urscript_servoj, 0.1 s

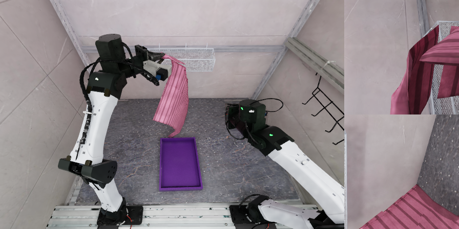R joints 26 71 70 -25 20 91, 374 -190 325, 91 6 -41, -40 -16 -90, 45. L joints -14 106 136 -35 36 93, 447 102 541, 64 -76 -6, -4 4 -100, 11. Camera -51 68 801, 64 0 -77, -1 -100 0
servoj([0.4483, 1.2443, 1.2207, -0.4383, 0.3502, 1.5953]) # right
rq_move(131) # right
servoj([-0.2359, 1.8571, 2.3704, -0.6090, 0.6328, 1.6230]) # left
rq_move(224) # left

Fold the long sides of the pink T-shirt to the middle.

servoj([0.4445, 1.2121, 1.2117, -0.4288, 0.3338, 1.5565]) # right
rq_move(128) # right
servoj([-0.2350, 1.8612, 2.3686, -0.6062, 0.6321, 1.6240]) # left
rq_move(255) # left
